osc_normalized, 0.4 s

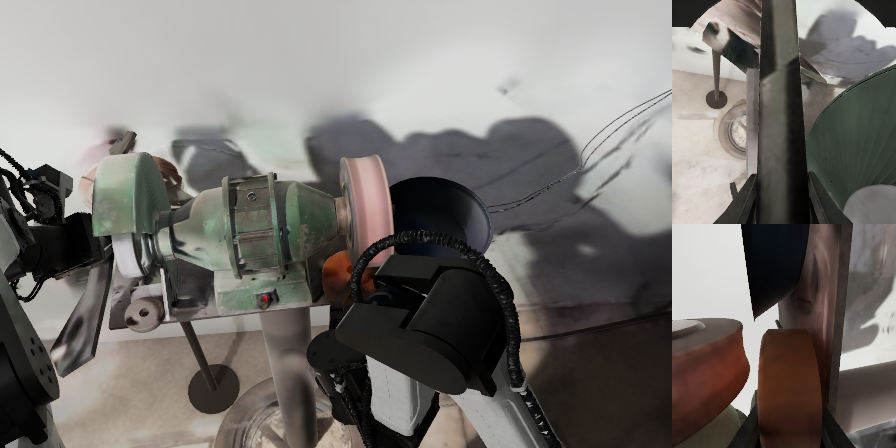R 345 -71 31, 95 -22 -21, -20 5 -98, 35. L 474 276 80, 51 -41 -76, -8 -90 44, 36. Camera -74 43 765, 60 -12 -79, -20 -98 0

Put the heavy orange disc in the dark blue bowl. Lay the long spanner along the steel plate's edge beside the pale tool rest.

[0.000, 0.001, 0.038, 0.003, 0.035, 0.001, 1.00, 0.012, -0.022, -0.137, 0.023, 0.010, -0.019, 1.00]
